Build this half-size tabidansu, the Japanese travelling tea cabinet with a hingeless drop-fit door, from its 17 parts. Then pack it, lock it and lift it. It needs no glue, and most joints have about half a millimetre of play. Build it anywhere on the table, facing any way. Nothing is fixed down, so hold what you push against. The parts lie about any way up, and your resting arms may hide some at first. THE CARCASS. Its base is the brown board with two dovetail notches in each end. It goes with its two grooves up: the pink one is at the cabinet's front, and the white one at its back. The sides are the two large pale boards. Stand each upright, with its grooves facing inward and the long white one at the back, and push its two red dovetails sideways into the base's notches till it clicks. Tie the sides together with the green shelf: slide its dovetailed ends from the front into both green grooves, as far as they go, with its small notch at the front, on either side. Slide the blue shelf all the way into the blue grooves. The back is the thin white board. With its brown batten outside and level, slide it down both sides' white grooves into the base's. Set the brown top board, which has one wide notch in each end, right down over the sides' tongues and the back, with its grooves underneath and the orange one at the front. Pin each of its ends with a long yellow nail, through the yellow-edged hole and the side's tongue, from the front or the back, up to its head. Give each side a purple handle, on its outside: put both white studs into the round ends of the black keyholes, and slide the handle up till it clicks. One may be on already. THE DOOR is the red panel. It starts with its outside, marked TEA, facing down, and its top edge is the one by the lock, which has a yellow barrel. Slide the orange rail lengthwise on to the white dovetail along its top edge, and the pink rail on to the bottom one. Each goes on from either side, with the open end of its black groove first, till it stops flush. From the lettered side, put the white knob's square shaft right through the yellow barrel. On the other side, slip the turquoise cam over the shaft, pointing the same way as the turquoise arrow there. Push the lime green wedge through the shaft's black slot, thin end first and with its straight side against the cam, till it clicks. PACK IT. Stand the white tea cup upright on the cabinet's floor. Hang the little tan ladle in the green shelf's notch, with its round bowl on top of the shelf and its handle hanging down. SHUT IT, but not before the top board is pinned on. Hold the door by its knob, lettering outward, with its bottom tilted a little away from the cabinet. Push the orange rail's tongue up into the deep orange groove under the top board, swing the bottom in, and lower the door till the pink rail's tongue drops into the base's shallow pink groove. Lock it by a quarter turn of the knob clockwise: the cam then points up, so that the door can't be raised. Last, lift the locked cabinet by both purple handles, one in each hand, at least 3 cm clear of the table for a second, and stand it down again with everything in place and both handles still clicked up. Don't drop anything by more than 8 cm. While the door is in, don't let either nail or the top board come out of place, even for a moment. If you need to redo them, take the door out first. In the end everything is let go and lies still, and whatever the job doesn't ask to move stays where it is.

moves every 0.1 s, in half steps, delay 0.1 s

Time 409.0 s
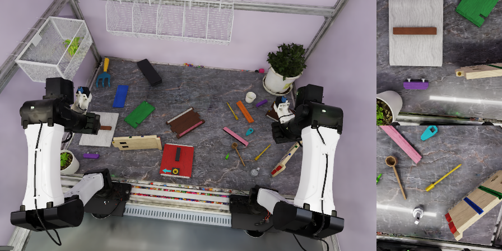C560 R586665331507596528599489513032 L417667339496593537600506495061

R464490572500440498500
R462492573500440500500
R458496573502440500500
R458498571502440500500
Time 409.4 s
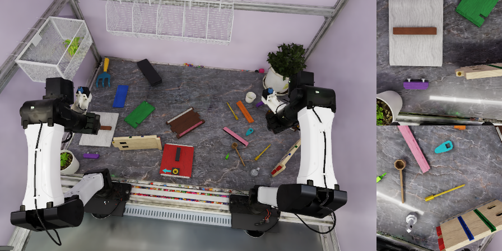C560 R583666341501597524591489540032 L417667339496593537600506495061

R453502570502440502500
R452504570502440502500
R447508568502440504500
R445512567502440504500
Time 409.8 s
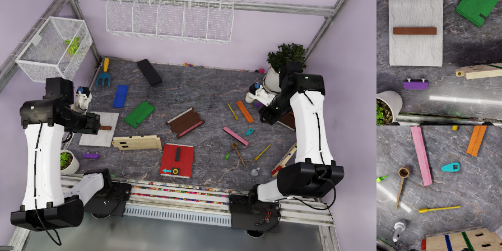C560 R578668351496598520576490564032 L417667339496593537600506495061

R443514567502440504500
R441516565502440504500
R437520563501440506500
R434524560501440506500
